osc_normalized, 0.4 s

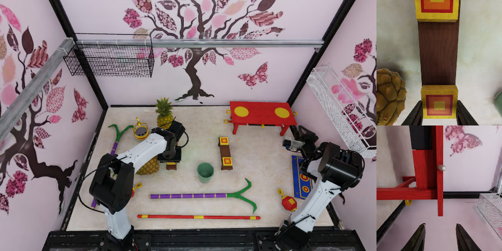R 472 -505 116, 100 8 0, 0 1 100, 41. L 331 137 79, 19 -2 -98, -1 -100 2, 41. Camera -118 65 880, 63 -1 -77, -1 -100 0

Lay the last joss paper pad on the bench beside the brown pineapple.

[0.000, 0.000, 0.000, 0.000, 0.000, 0.000, 0.14, 0.002, -0.001, 0.002, -0.004, -0.004, -0.001, 0.20]
